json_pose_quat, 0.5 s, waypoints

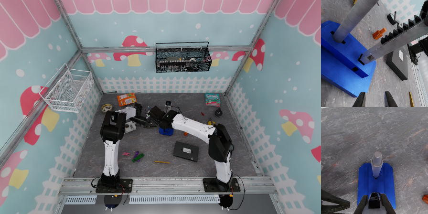R 367 -1 153, 68 -13 -72, -19 -98 0, 18. L 354 67 67, -21 -91 -35, -71 -10 69, 25. Camera -125 46 876, 63 -1 -78, -1 -100 0
{"right": {"position": [0.367, -0.001, 0.153], "rotation": [0.035, 0.922, -0.091, 0.374], "gripper": 0.018}, "left": {"position": [0.354, 0.067, 0.067], "rotation": [0.553, 0.727, -0.381, 0.145], "gripper": 0.025}}

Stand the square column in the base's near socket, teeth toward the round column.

{"right": {"position": [0.367, -0.005, 0.146], "rotation": [0.037, 0.925, -0.086, 0.368], "gripper": 0.005}, "left": {"position": [0.354, 0.067, 0.066], "rotation": [0.551, 0.729, -0.381, 0.144], "gripper": 0.024}}
